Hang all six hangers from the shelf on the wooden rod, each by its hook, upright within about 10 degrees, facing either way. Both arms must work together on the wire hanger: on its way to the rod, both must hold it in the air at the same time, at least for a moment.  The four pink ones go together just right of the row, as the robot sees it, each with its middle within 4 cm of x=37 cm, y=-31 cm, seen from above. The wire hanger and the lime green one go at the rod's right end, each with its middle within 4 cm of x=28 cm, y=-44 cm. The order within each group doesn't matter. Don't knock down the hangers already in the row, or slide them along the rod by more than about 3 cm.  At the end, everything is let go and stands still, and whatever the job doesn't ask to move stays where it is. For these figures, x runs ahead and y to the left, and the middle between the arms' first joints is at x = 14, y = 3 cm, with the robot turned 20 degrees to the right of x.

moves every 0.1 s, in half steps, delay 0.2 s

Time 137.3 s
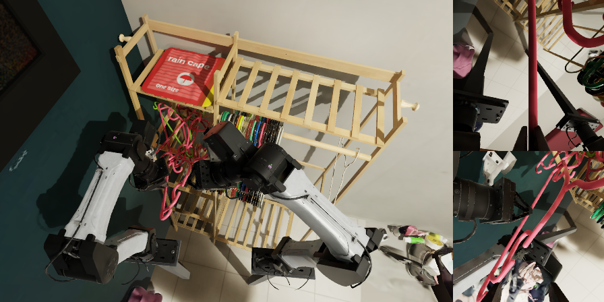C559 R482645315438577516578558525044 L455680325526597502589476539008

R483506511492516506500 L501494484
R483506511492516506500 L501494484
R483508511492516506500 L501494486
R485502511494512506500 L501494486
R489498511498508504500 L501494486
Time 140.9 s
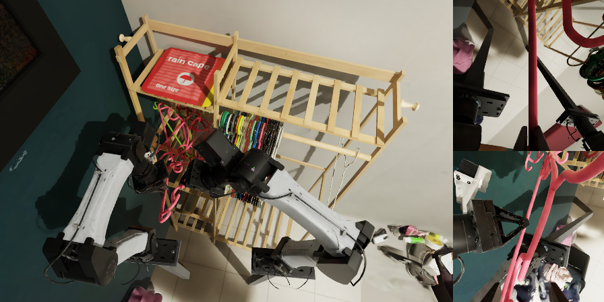C559 R476654317438577516576564491044 L455679323527596499589476540008

R479514511479528511500
R481510511483524511500
R482510507484522509500
R486512505486520507500
R486512505486518507487
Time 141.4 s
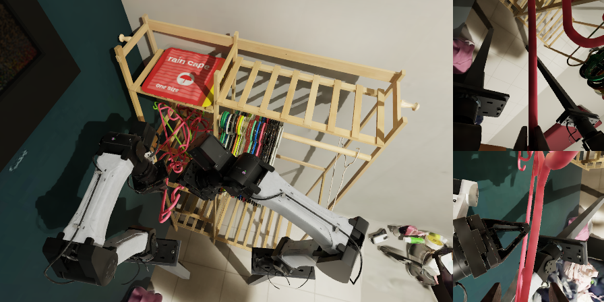C559 R472658318437575517569565469044 L455679323527596499589476540008

R486512507486518507486
R490510507490514505492
R492506506494510502500
R496502504496506502500
R498502504
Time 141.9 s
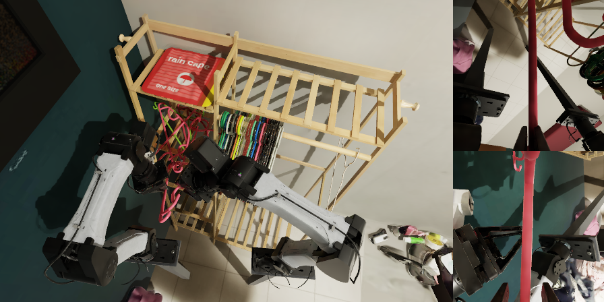C559 R470660318436575517563565457031 L455679323527596499589476540008

hold
hold
hold
R500502502500500498470
R500500502500500498470
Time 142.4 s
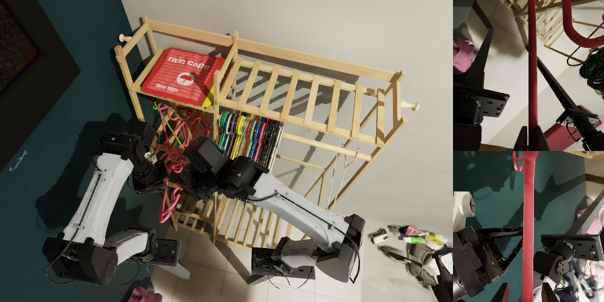C559 R469660319435574518562565455031 L455679323527596499589476540008

R500500502500500498489
hold
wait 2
L500500500500500500516
L500500500500500500516
L500500500500500500513
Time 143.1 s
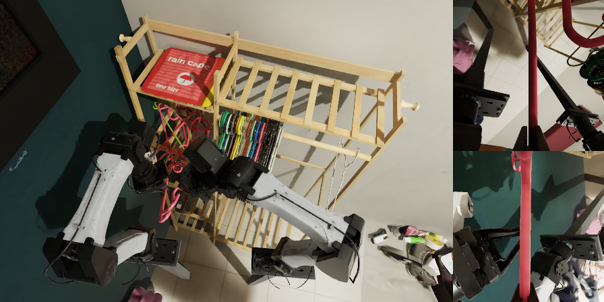C559 R469661319436575517562564455005 L455679323527596499589476540009

R502490500
R504486500
R504486498
R504488498 L485488515508494504500
R504488498 L471474528516490507500
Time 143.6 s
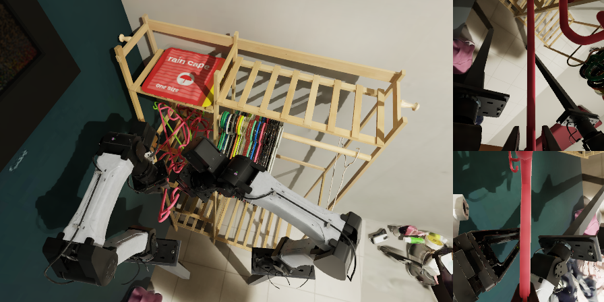C559 R469662319437576517563563454005 L455679323527596499589476540023

R504488498 L465472552525492509500
R504488498 L462474570531496510500
R513492479494498502497 L472496584526508509500
R522496459486496501497 L481516595524518507500
R525496453484496501497 L489520587520518505500
R537502434476496499497 L491522589524520503500
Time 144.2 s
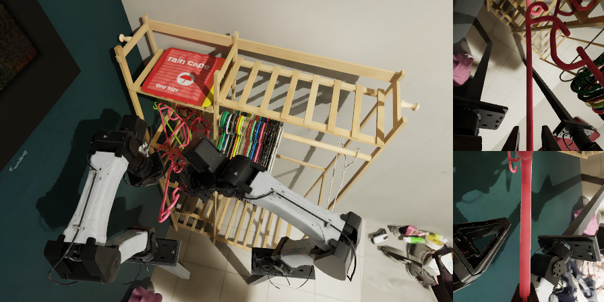C559 R469662319438576516564562454005 L451677331525596510588473539023

R544510418468494498497 L493524589526522503500
R544520416464494496497 L492528581522520503500
R551526411460494492497 L492536583520522503500
R555528409457496490497 L493536585522522501500
R553528411459496488497 L492534583522522501500
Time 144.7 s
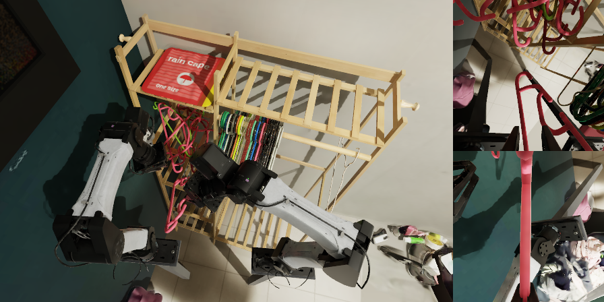C559 R475662309438578506564555447005 L450682344525595517592471527023

R559528411459498486497 L493536585524522501500
R565530410457500484497 L493536587526524501500
R566532418459500484497 L492534581524522503500
R572534420459502480497 L490538583526524503500
R574538424461504476497 L491538585528524502500
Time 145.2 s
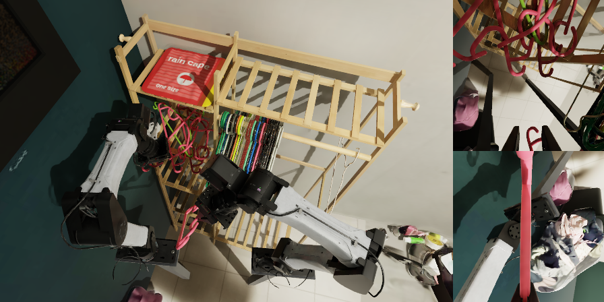C559 R484665296443581489567539437005 L450690357528593522594469512023

R574540430463506476497 L490538581526524503500
R581546442470508472497 L490536581528524504500
R588550451476510469497 L490536581530524504500
R590554459480512467497 L488536581530524504500
R593558481492512466497 L487538587532526506500
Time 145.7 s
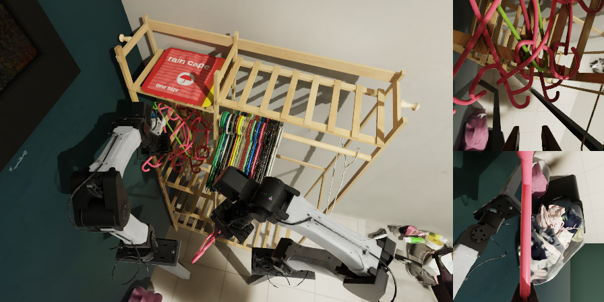C559 R496671286452585477569520430005 L449698369530591529595470496023

R594562501504512464497 L487538591534528506500
R587558509510508467497 L489534585534526506500
R585556517518500467497 L489532591538528508500
R585556525524496465497 L489530597543530512500
R573546522520494469497 L491522585539526510500
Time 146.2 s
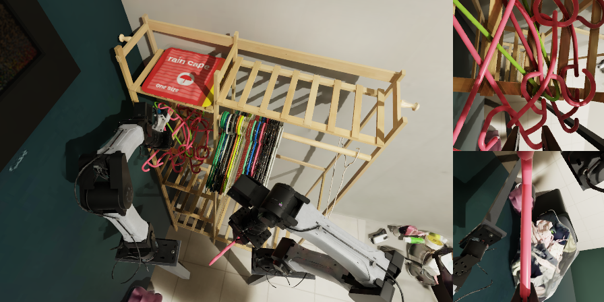C559 R510680286465592482565510425005 L447706382532587537594474479023

R574546526522490467497 L493518591541526512500
R578544530526488467497 L495510600545526512500
R567538520520488471497 L497504586539522510500
R567534524522486471497 L501498596543522512500
R566530529524482469497 L508486608549524513500
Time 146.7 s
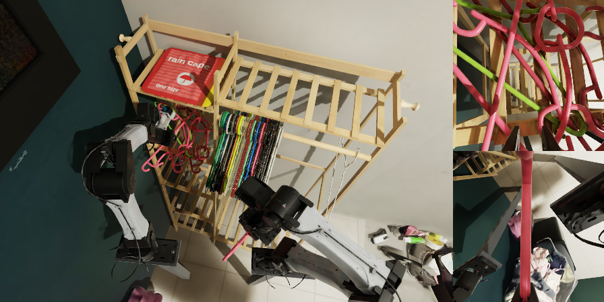C559 R521687293479598497569512429005 L447713394534582547591484461023

R559528525520484471497 L507482600545520512500
R560524531522480469497 L509486598545520512500
R560522539528478466497 L515486597545520512500
R563516551534476464497 L514498583538516508500
R559510557536474464497 L509512560530512504500
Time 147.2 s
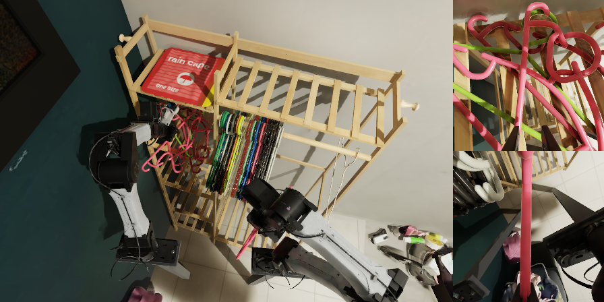C559 R529690299492599512576513437005 L447716407535574557587498450023

R555500563540474464497 L504506538522508503500
R552492565540474464497 L502498528516506503500
R548482568542476464497 L501496520512504501500
R546476572544478464497 L501500516510504501500
R546470568542482462497 L501500516510504501500
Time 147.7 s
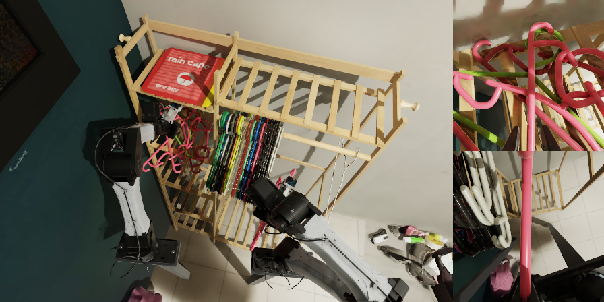C559 R537689310505594534586513451005 L449718414536569564584506446023

R543466562540486464497 L501502514508504502500
R535470550532490468497 L501502512508504500500
R532472540529492472497 L501504512506504500500
R530478532523494477497 L501504512506502500500
R527480527521498479497 L501504512506502502500
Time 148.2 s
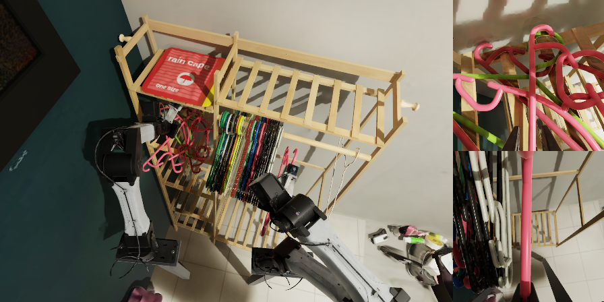C559 R542683321515581556593508463005 L449717415536568564584507446023

R525484523517498481497 L501504512506502502500
R521490517513500483497 L501504512506502502500
R519492515511500485497 L501504512506502502500
R519492513511502487497 L501504512506502502500
R521492513511502487497 L501504510506502502500
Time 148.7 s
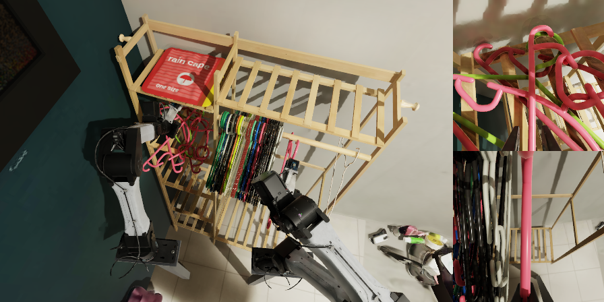C559 R545679325520574565594503466005 L449717415536568564584507446023

R521492513511502487497 L498502508
R519496509509502489497 L498498506
R514500505508502492497 L500498504
R512502501506502494497
R512504501504502494497
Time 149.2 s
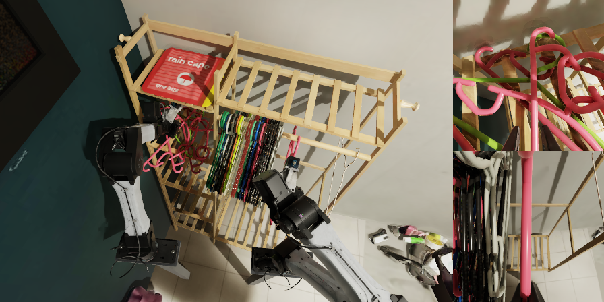C559 R546677327523569568594501467005 L449718416536566566583508446023

R510504501504502496497
R510504501504504496497
R510506499504504496497
R510506499504504496497
R510506499
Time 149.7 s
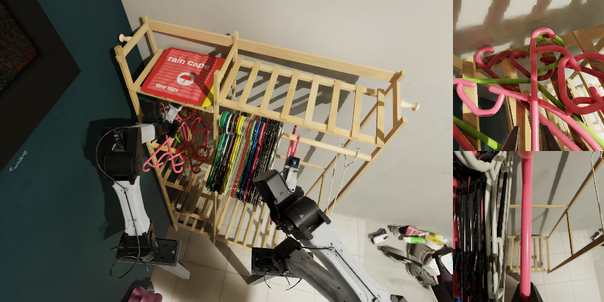C559 R547676328523569569595500467005 L449717416536566566583509446023

R510506499
R510506499
R510506499
R510508499
R510506499
R510508499
R510506499
R510506499
R508506500
R508506500
R508506500
R510506499
R510506499
R510506499
R508506500
R508506500
R508504500
R506504500
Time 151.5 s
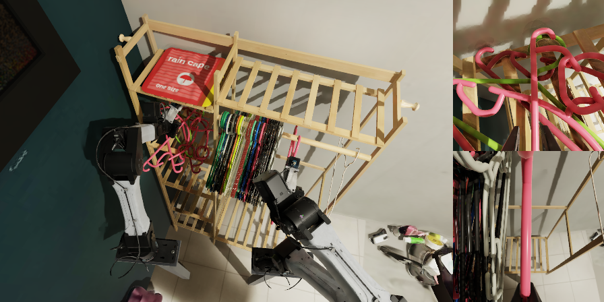C559 R547676328524568569594500467005 L449718416536566566583509445023

R506504500
R506504500 L498506496
R506504502 L498512492
R506504502 L497520490
R506504500 L497526488
R506504500 L495522490
R506504500 L496520494
R506504500 L496516498
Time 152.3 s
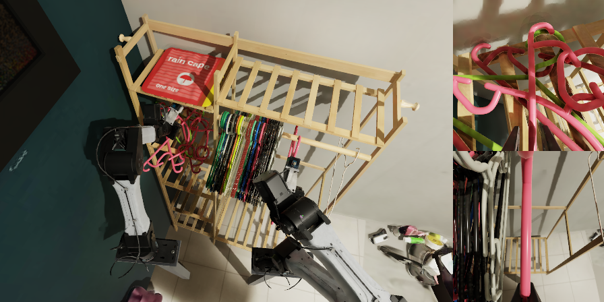C559 R547676328525568569594500467005 L449720415536566566583509445023

R504504500 L496514498
R504504500 L496516496
R506504500 L496516496
R506504500 L496512496
R506504500 L496510496
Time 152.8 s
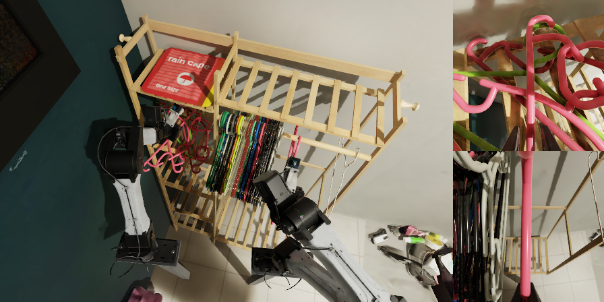C559 R547676328525568569594500467005 L449723415536566566583509445023

R506504500 L496506496
R506504500 L496506496
R506504500 L496506496
R506504500 L496506496
R506504500 L496506494
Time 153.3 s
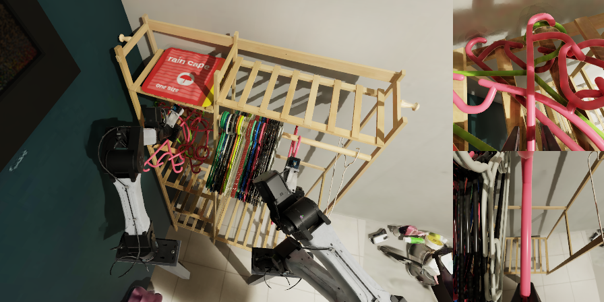C559 R547676328525568569594500467005 L449723415536566566583509445023

R506504500 L496506496
R506504500 L496506496
R506504500 L496506494
R504504500 L496504494
R504504500 L496504496
R504502500 L496504496
R504502500 L496504496
R504502500 L496504496
R504502500 L496504494
R504502500 L496504496
R504502500 L496504496
R504502500
R504502500
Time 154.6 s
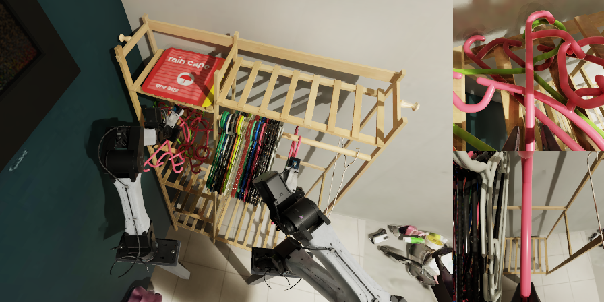C559 R548677328525568569594499466005 L449724415536566566583509445023

R504502500
R504502500
R504502500
R504502500
R504502500
R504502500
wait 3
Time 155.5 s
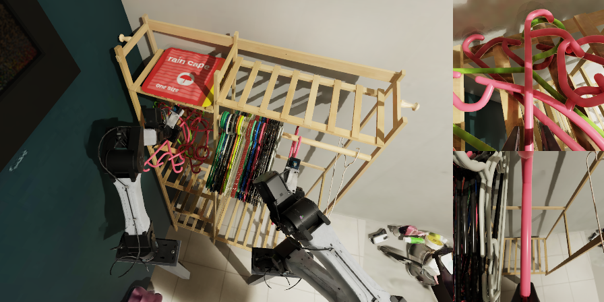C559 R548677328526568569594499466005 L449724414536566566583509445023

hold
hold
L500498500500500502477
L500498500500500502477
L500500500500500502492
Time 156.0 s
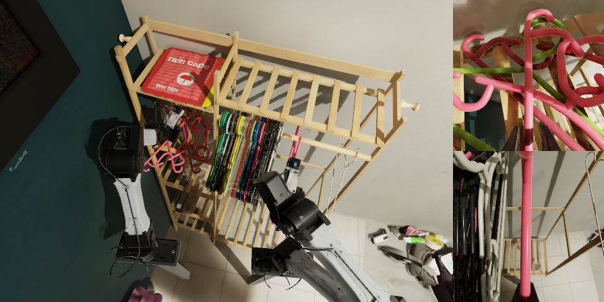C559 R548677328526567569594499466005 L449724414536566566583509445016

L498498500500500502493
L498500500500500502493
hold
R505500510 L498486498
R507500518 L498470496
R510502530498498500497 L499452486
R504504538494494502497 L501436478
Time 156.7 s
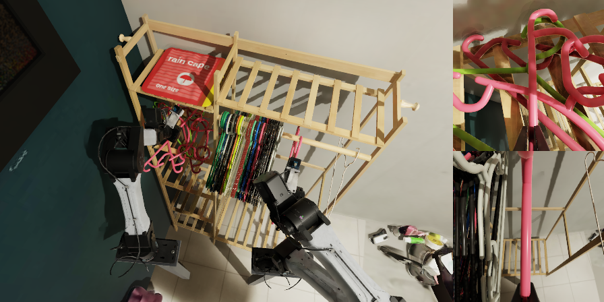C559 R549677328527567569593499464005 L449724414537566566583509445008

R500512542494490502497 L503426474
R494520544494486502497 L501426474
R482524543496484502497 L499442474
R474526543496486504497 L501458474
R468526540498486504497 L499470482
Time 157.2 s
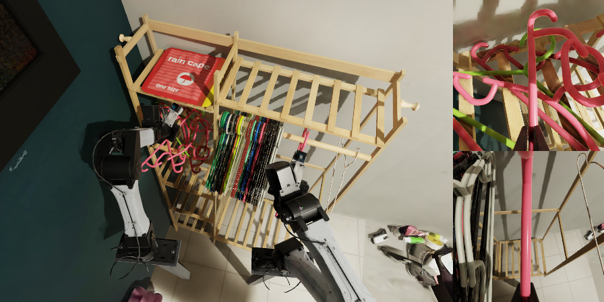C559 R554679334531568567592498460005 L449716411537566566583509445008

R470526534500490504497 L499476490
R473520525500492504497 L500476496
R477516521500492506497 L500476498
R479512517502494506497 L500476498
R481516513500494506497 L500474498
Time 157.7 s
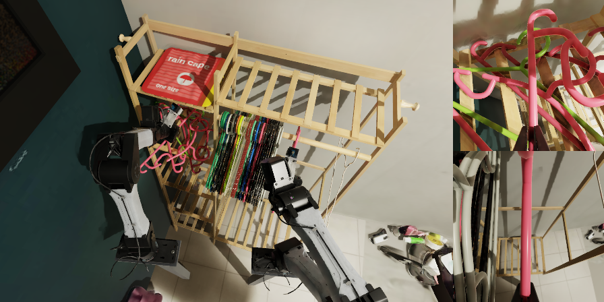C559 R551685339529570565593496463005 L449715408537567565583509444008

R483516511500494504497 L500474498
R482516509500494504497 L500474500
R484516509500494506497 L500474500
R486512507500494504497 L498474500
R486508507500494504497 L500474500
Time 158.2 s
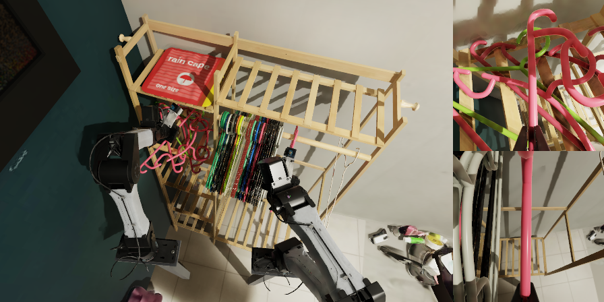C559 R550688341529570565593496463005 L449715408537567565583508444008

R486504507498494504497 L500474500
R486504505498494504497 L500474500
R488504505498494504497 L498474500
R488504503498494504497 L500474500
R488504503498494504497 L500476500
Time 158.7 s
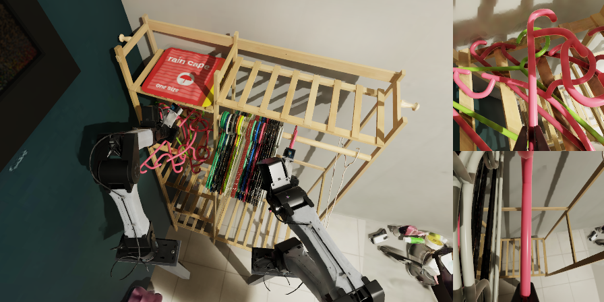C559 R550689341529570566593497463005 L449715408537567565583508444008

R488502503498494504497 L498480500
R488504503498494504497 L500482500
R488502503498494504497 L500482500
R488502503498494504497 L500482500
R488504503498494504497 L498482500
R488504503498494504497 L498482500
R488504503498494504497 L500484500
R488502503498494504497 L498488500
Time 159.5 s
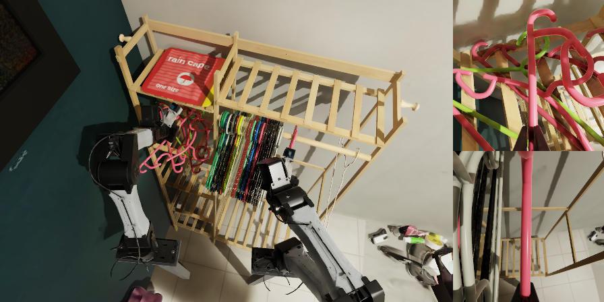C559 R550689341529570566593497463005 L449713408537567565583509444008

R488502503498494504497 L500490500
R490504503498496504497 L500490500
R490504503498496504497 L498490500
R490504503 L498490500
R492502500 L498490500
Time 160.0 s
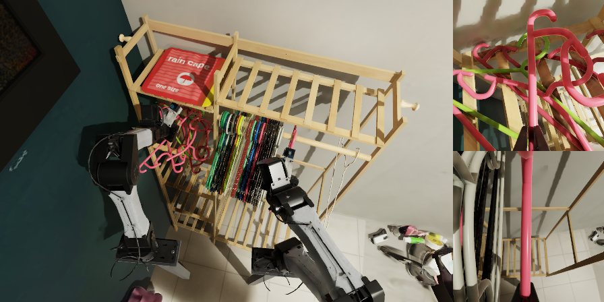C559 R549689341528570566593498464005 L449713408537566565583509445008

R492504500 L500490502
R492504500 L498490502
R492504500 L500490502
R492502500 L500492502
R492504500 L500492502
R494504500 L500492502
R494504500 L500492502
R494504500 L500492502
R494504500 L500492502
R494502500 L498494502
R496504500
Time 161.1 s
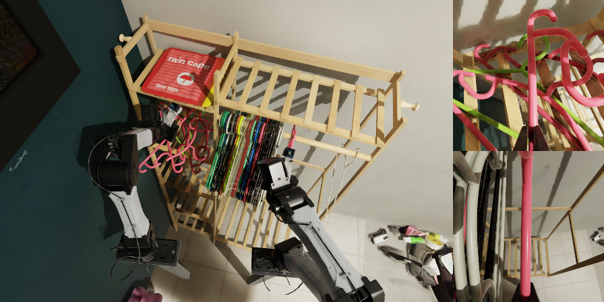C559 R549689342527570566593498464005 L449712408536566565583510445008

R496504498
R498504498
R498502498
R498504498498498500514
R498504498496498500512
R498504498496498500509
hold
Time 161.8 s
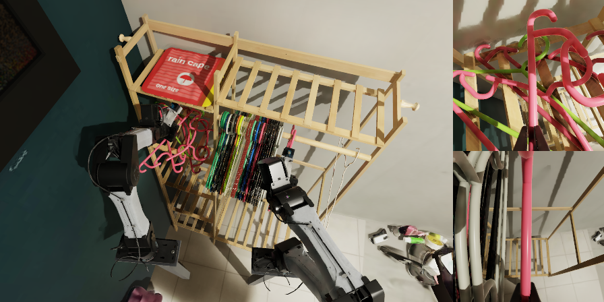C559 R549689342526570567594499465011 L449712408536567565583510445008

hold
hold
R495490486 L479496487494492500493
R493480476 L459494474486486501493
R490464462 L443490453478478497493
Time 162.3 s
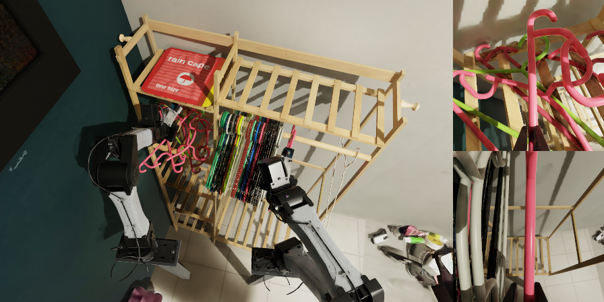C559 R548690342525571566594499465016 L449712408536567565583510445008

R490448456 L431492438470470496493
R498454464504506498500 L445502443472474496493
R493448472502502504500 L460508434468474492493
R483438483503498510500 L470510428465474488493
R477434489505496512500 L474510431467474488493
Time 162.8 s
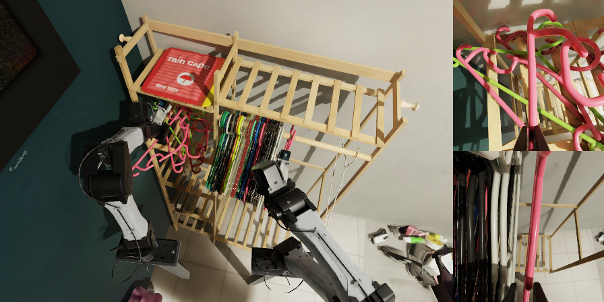C559 R544684336521571567595500470016 L440706401528572563589505455008

R462434494501488518500 L476502431469472488493
R454440492495482520500 L484500431469470486493
R450440493495480520500 L488500431469472486493
R439440489491474523500 L490494426467468484493
R433444484487470523500 L494490422465466482493
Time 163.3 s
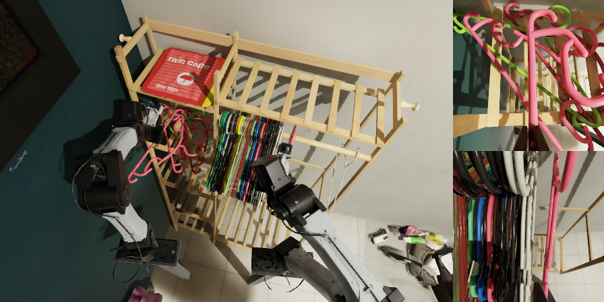C559 R538671336510571570596510476016 L436702392524579557595494469008

R443454483487472519500 L496492432469470484493
R437454477483468519528 L506480424467466480493
R430456470479462519528 L515468415465464478493
R426452466479460521515 L525464409465464478493
R428456462479462521500 L533468406463468480493
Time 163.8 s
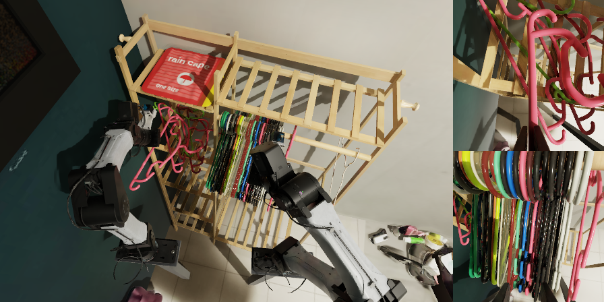C559 R526660335489575565597522490036 L437696379522585548597481487008

R442468461481466517500 L534484416465474484493
R444470461479468515500 L535496414461478486493
R444470459479468515500 L535500410459480486493
R446470461479470515500 L533498414463482488493
R446470459479470517500 L531498412463484490493
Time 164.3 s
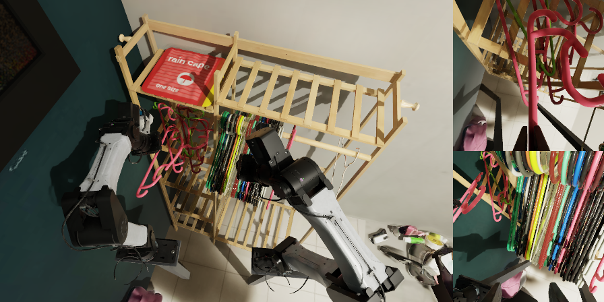C559 R513653331468580552594534506043 L442689365524589538595471507008

R446470455477470517500 L531500406462484492493
R450470457479472517500 L529504412462486492493
R447470455475474517500 L527508406458486494493
R447470453473476519500 L523512401454486496493
R449472455473478517500 L521512405456486498493
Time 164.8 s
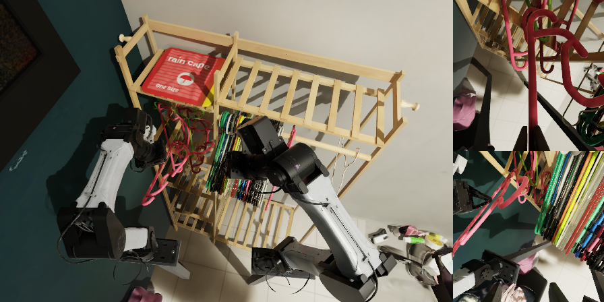C559 R503647326453581536588545515043 L449686350527593524593468519008

R449476453469484520500 L517516397452486501493
R447476453465488520500 L512518391450486503493
R454478456467492520500 L507522400452488505493
R452484463463500518500 L503522400450488507493
R456490464461506516500 L501520406452488507493
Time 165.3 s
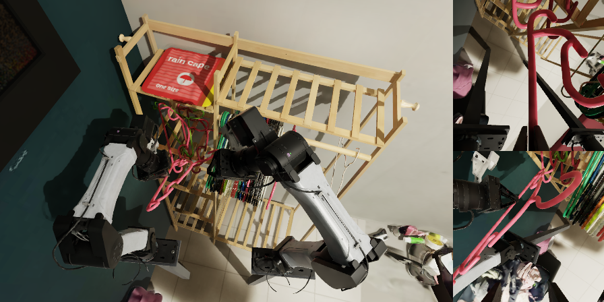C559 R493643320442579517581556516043 L453686336527596507591472530008

R460492470465506514500 L499518416456490506493
R463498476465514512500 L496516424460492508493
R463500484466518510500 L496512432464494508493
R465502488470518510500 L497510440468494508493
R470508494474518507500 L495510450474496505493
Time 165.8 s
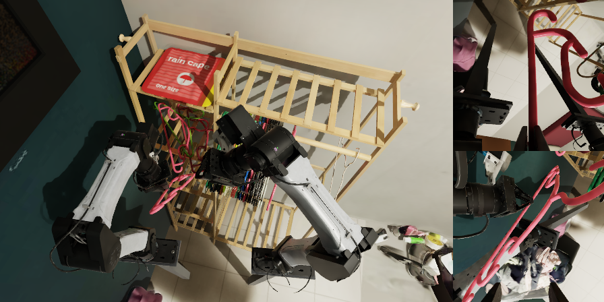C559 R486643316437577504578563500043 L454687325526596491590480539008

R474512495476518505500 L494510460478496505493
R476512497480518503500 L494510466480498505493
R480510497482516503500 L494510470480498505493
R480512499484514503500 L495510472482498505493
R482514501484516501500 L495510472482498505493
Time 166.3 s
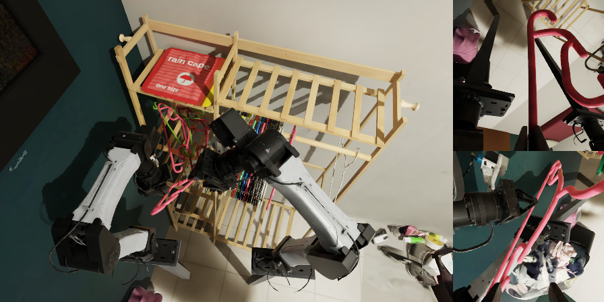C559 R482644315435576501575564482043 L455687322525596487589482541008

R484512501488512501500 L495510472482498505493
R488506501492508502500 L495510472482500503493
R492504502496504500500 L495510472482500503493
R494504500 L495510472482500503493
R496502500 L495510472482500505493
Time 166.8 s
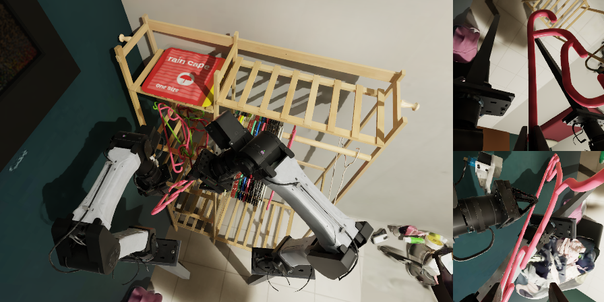C559 R480646315435576500573563473043 L455687322525596487589483542008

R496502500 L495510472482500505493
R496502500 L495510472482500505493
R496502500 L495510472482500503493
R496502500 L495510472482500503493
R496502500 L497510476484500503493
L497508480486500503493
